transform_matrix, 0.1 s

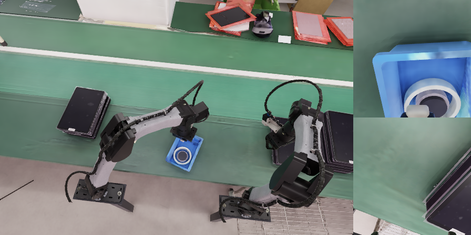R 250 -411 135, 0 0 -100, 49 -87 0, 59. L 260 -25 83, 5 -3 -100, -35 -94 1, 17. Camera -120 -15 931, 49 3 -87, 10 -99 2
right matrix: 0.871 0.491 0.000 0.250 0.491 -0.871 0.002 -0.411 0.001 -0.002 -1.000 0.135; gripper: 0.059
left matrix: 0.934 -0.354 0.047 0.260 -0.353 -0.935 -0.033 -0.025 0.056 0.014 -0.998 0.083; gripper: 0.017

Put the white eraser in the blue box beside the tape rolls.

right matrix: 0.871 0.491 -0.001 0.250 0.491 -0.871 0.004 -0.410 0.001 -0.004 -1.000 0.135; gripper: 0.058
left matrix: 0.939 -0.336 0.071 0.262 -0.337 -0.942 -0.004 -0.036 0.068 -0.020 -0.997 0.087; gripper: 0.000
